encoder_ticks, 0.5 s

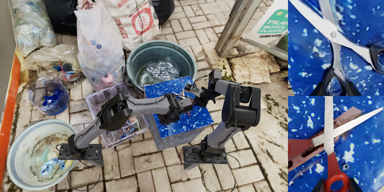R joints -9 97 49 -34 -18 -69, 296 -297 15, 17 29 -94, 88 -48 1, 34. L joints -70 138 113 -61 -6 -83, 181 -133 13, 12 -2 -99, 21 -98 4, 34. Camera -167 -28 908, 48 3 -88, 3 -100 -2
1950,3153,2606,1661,1847,1260,34,1248,3615,3330,1353,1985,1107,34

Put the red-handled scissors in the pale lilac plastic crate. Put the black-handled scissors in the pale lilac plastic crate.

1951,3153,2606,1664,1847,1261,0,1248,3615,3330,1354,1985,1107,0
